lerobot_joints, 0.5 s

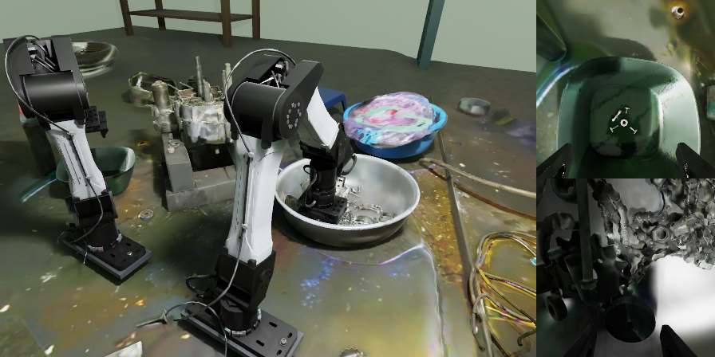R joints -2 102 56 -37 0 -2, 319 -201 35, 12 -1 -99, 0 -100 1, 54. L joints 61 72 53 -37 5 5, 172 466 176, 34 44 -83, 80 -59 1, 88. Camera -295 -432 565, 73 45 -52, 53 -85 0
{"right_j1.pos": -1.7, "right_j2.pos": 101.7, "right_j3.pos": 56.4, "right_j4.pos": -37.4, "right_j5.pos": 0.4, "right_j6.pos": -2.2, "right_grip.pos": 57, "left_j1.pos": 60.7, "left_j2.pos": 72.1, "left_j3.pos": 52.7, "left_j4.pos": -37.1, "left_j5.pos": 4.6, "left_j6.pos": 5.1, "left_grip.pos": 93}

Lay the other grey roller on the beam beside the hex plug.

{"right_j1.pos": -1.8, "right_j2.pos": 102.6, "right_j3.pos": 55.7, "right_j4.pos": -35.1, "right_j5.pos": 0.1, "right_j6.pos": -2.2, "right_grip.pos": 56, "left_j1.pos": 60.7, "left_j2.pos": 72.1, "left_j3.pos": 52.7, "left_j4.pos": -37.1, "left_j5.pos": 4.6, "left_j6.pos": 5.1, "left_grip.pos": 92}
